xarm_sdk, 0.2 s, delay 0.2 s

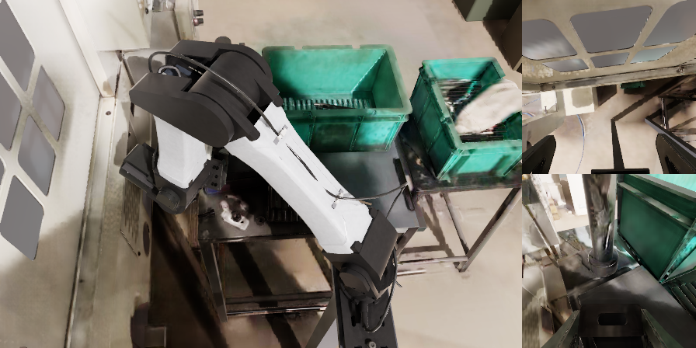R 243 -503 84, -31 -86 -40, -94 33 1, 53. L 272 232 471, 49 -1 -87, -1 -100 0, 92. Camera 157 5 776, -1 -54 -84, -100 0 1
right.set_servo_cartesian([243.0, -502.7, 84.1, 178.8, -66.3, -108.2])
right.set_gripper_position(492)
left.set_servo_cartesian([271.9, 231.9, 471.3, 179.7, -29.1, -0.6])
left.set_gripper_position(850)

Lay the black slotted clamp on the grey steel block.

right.set_servo_cartesian([245.2, -505.1, 86.1, 178.3, -66.7, -107.6])
right.set_gripper_position(388)
left.set_servo_cartesian([272.1, 231.9, 471.6, 179.7, -29.2, -0.6])
